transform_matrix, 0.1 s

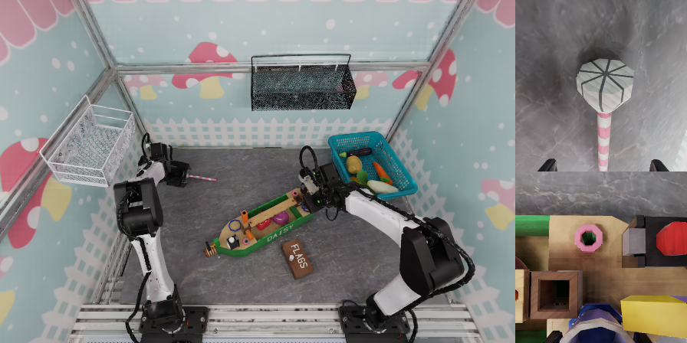R 366 -141 115, 46 22 -86, 49 -87 4, 42. L 531 352 52, 51 -28 -81, 81 -17 57, 54. Camera -118 47 886, 63 0 -78, 0 -100 0
right matrix: 0.741 0.493 0.456 0.366 0.441 -0.869 0.224 -0.141 0.507 0.035 -0.861 0.115; gripper: 0.042
left matrix: 0.300 0.807 0.509 0.531 0.944 -0.173 -0.281 0.352 -0.139 0.565 -0.813 0.052; gripper: 0.054

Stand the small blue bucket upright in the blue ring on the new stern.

right matrix: 0.748 0.493 0.444 0.364 0.434 -0.870 0.234 -0.143 0.501 0.018 -0.865 0.106; gripper: 0.000
left matrix: 0.301 0.806 0.510 0.531 0.943 -0.174 -0.282 0.352 -0.139 0.566 -0.813 0.052; gripper: 0.055
